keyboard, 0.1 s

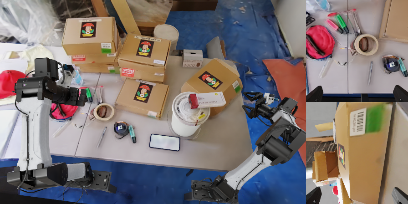R 511 812 490, -49 39 78, 26 92 -30, 95. L -317 626 383, 3 91 42, 99 2 -10, 95. Camera 916, 1 86 51, 100 -2 0

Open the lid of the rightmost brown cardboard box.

R> a1 f6 w1
